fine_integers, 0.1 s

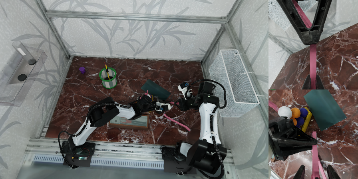R 259 -283 177, 37 45 -81, 45 -85 -27, 32. L 286 -241 123, 31 -95 -9, -78 -20 -60, 8. Camera -139 -43 972, 51 3 -86, 6 -100 0
25905,-28301,17702,-26187,-5337,-6706,3159,28565,-24051,12273,11992,-16742,17929,788

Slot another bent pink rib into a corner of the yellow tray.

25918,-28280,17700,-26190,-5341,-6712,2789,28566,-24051,12280,11991,-16741,17931,0
